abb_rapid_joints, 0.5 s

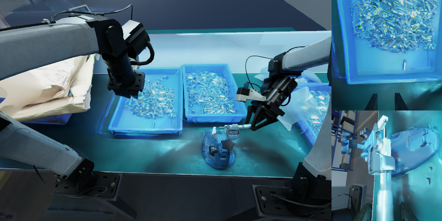R joints -1 120 75 -93 -34 -96, 211 -219 86, -60 57 -55, 72 8 -69, 37. L joints -30 80 70 -68 -8 -30, 251 189 172, 25 1 -97, 0 -100 -1, 23. Camera -121 28 542, 64 9 -76, 9 -99 -4
T_ROB_R: MoveAbsJ [-1.0,120.1,74.9,-92.8,-34.4,-96.3], vmax, fine, tool0;
T_ROB_R: g_MoveTo 37.4;
T_ROB_L: MoveAbsJ [-30.5,80.2,70.0,-67.6,-7.6,-29.6], vmax, fine, tool0;
T_ROB_L: g_MoveTo 23.4;

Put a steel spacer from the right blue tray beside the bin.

T_ROB_R: MoveAbsJ [-1.2,108.7,81.2,-86.3,-34.7,-78.2], vmax, fine, tool0;
T_ROB_R: g_MoveTo 30.5;
T_ROB_L: g_MoveTo 23.9;
